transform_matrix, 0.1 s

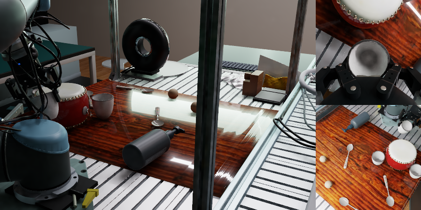R 181 171 126, 26 -17 -95, 52 -80 29, 76. Camera -516 -587 507, 81 45 -37, 49 -87 0
matrix: 0.810 0.524 0.262 0.181 0.573 -0.802 -0.170 0.171 0.121 0.288 -0.950 0.126; gripper: 0.076

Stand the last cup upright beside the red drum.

matrix: 0.891 0.296 0.344 0.191 0.294 -0.954 0.059 0.202 0.346 0.048 -0.937 0.070; gripper: 0.035
